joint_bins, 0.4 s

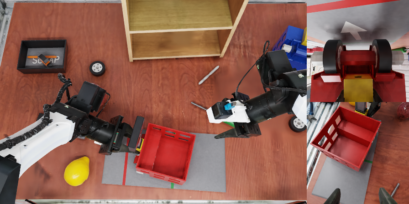R joints 11 86 68 -70 -45 -89, 231 -137 181, -12 70 -70, 98 18 1, 50. L joints -23 93 45 -29 58 -106, 201 62 93, -23 -83 -52, 96 -26 0, 30. Camera 22 22 855, 37 0 -93, 0 -100 0

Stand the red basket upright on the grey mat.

128 128 128 128 128 128 138 128 134 124 138 128 129 0
